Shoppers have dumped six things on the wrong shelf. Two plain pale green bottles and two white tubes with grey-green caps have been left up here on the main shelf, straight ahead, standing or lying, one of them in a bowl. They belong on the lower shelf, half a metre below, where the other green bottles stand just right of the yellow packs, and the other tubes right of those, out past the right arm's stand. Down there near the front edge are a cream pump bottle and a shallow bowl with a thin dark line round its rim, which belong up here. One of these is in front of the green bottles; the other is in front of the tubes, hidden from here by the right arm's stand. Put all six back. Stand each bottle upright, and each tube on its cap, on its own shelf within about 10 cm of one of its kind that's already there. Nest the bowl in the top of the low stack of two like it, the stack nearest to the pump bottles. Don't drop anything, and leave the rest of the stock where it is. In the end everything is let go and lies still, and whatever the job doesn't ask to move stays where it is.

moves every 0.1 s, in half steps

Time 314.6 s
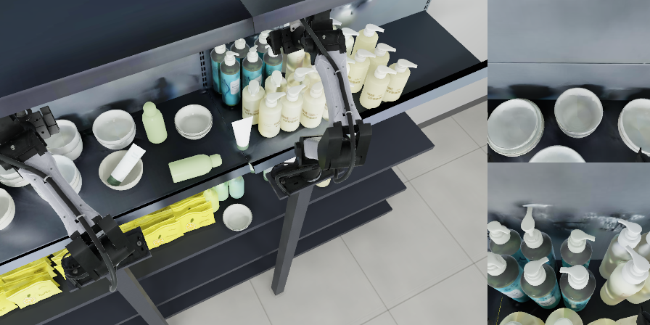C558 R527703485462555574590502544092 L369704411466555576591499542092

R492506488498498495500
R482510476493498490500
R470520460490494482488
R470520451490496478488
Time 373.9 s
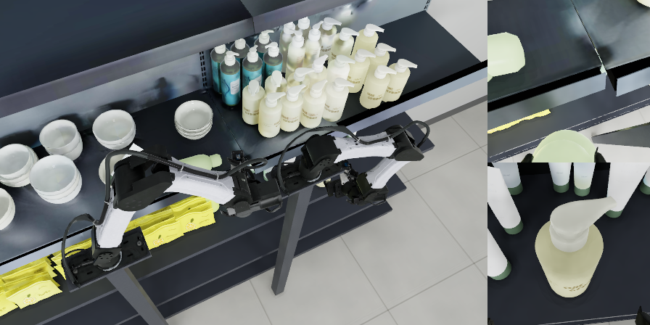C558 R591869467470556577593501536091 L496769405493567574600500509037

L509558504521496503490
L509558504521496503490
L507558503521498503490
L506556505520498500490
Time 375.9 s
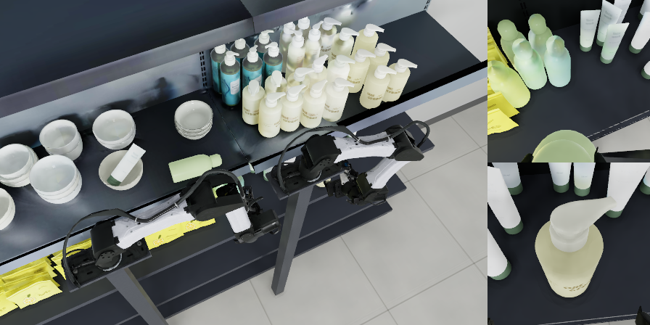C558 R591869467470556577593501536091 L503838419496561579600500505037

L521528580506508505490
L518528581506510505490
L518526581505510502490
L518526581505510502490
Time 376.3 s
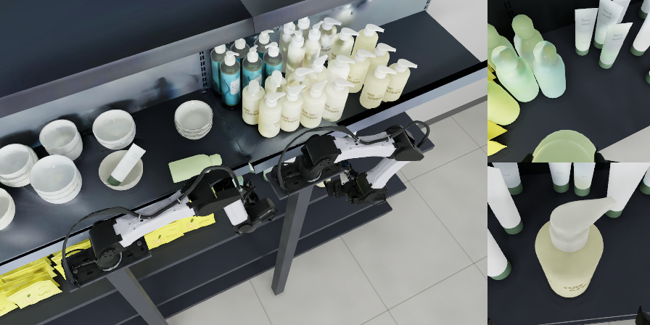C558 R591869467470556577593501536091 L504848432500562578600500501037

L518526581505512502490
L520526582506512501490
L516532576506512501490
L514538570507510499490
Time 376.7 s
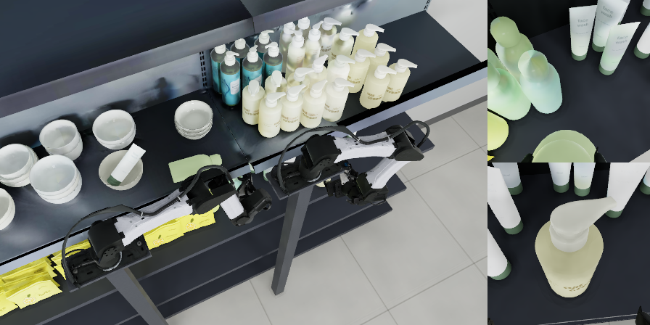C558 R591869467470556577593501536091 L503857444504563578600499496037

L512538565507508499490
L515526553507508499490
L514518537506506501490
L514510526506504501490
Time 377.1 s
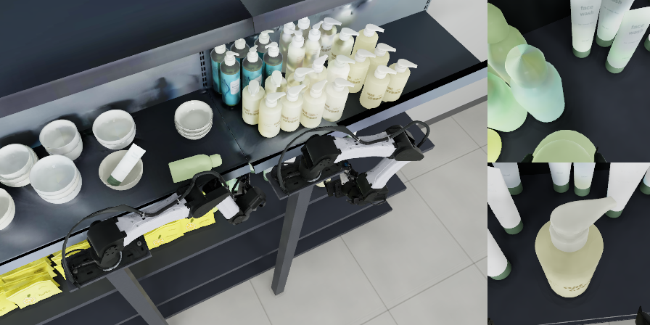C558 R591869467470556577593501536091 L501867449506564577600500492037

L515506520506502501490
L511504518507500499490
L509500519507498499490
L508494521507498499490
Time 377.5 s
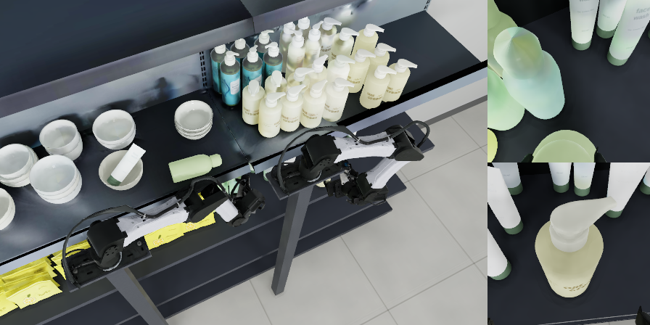C558 R591869467470556577593501536091 L501872449507564576600501490037

L508492521507498499490
L503496517
L500502515
L497508512502498501490
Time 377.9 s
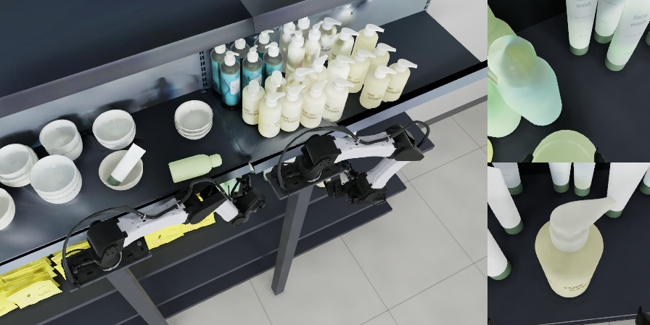C558 R591869467470556577593501536091 L502872450507563578599501490037

L496508509
L493508506
L492508503
L493508501
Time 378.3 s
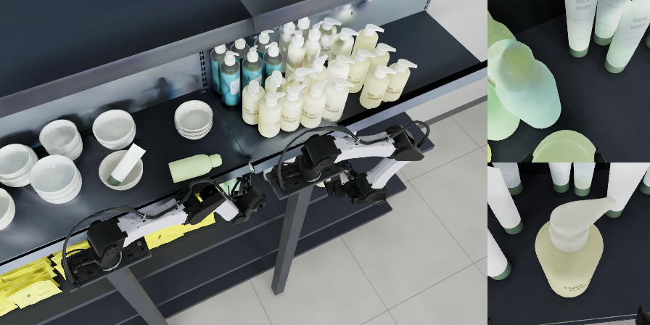C558 R591869467470556577593501536091 L502872451507562578600501490037

L493508501
L493508501
L491508500
L490508498
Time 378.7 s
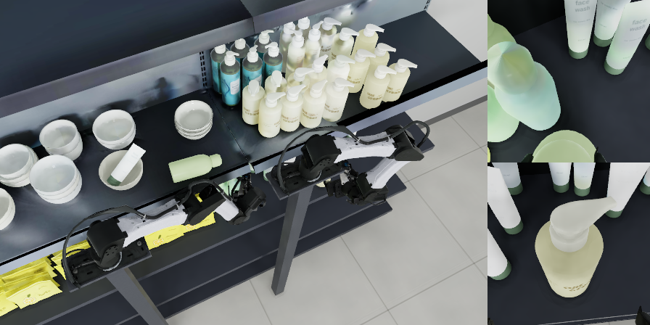C558 R591869467470556577593501536091 L503872452507562578600500490037

L490508498
L490508498
L490508498
L490508498
L491508496
L491508496
L499496502502498501490
L507486508505498498490
L507486508505498498536
L507488508503498499536
L507488508503498499527
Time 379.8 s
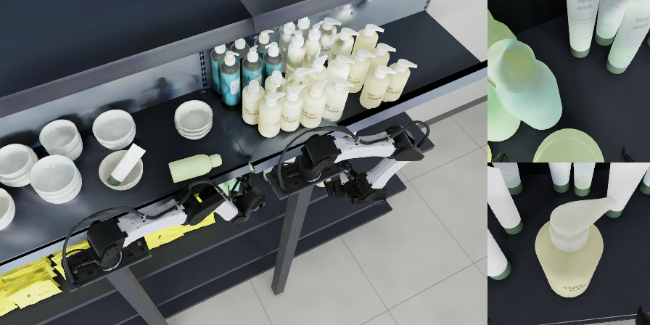C558 R591869467470556577593501536091 L502873452507562578600501491071

L512482508
L516478509506498496500
L516478507506498496500
R494512517 L514472498
R490522535 L512466488503500497500
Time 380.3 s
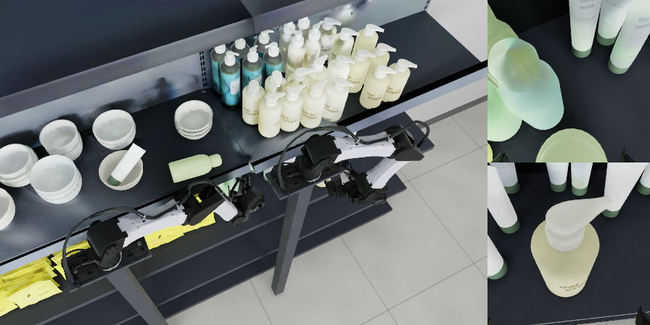C558 R592869468471556577593499536091 L502873452507562578600501491071

R478538554498500504500 L506450472
R456548561497498512500 L520416472
R446550556496502518500 L528402462504500495500
R451544544495504520500 L540398461508500493500
